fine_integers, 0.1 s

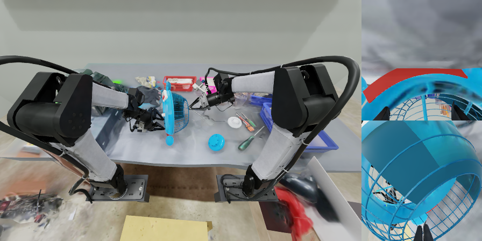R 331 -34 141, -6 91 -42, 52 -33 -79, 0. L 300 112 52, 10 -72 -69, 99 16 -2, 60. Camera -76 17 564, 61 -1 -79, 0 -100 1
33135,-3379,14120,-19278,-5843,-2959,0,29959,11185,5203,15740,18750,-6978,6038

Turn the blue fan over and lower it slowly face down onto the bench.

31713,-2790,14672,-18960,-5959,-2771,0,29949,10332,6544,15675,18257,-7219,6022
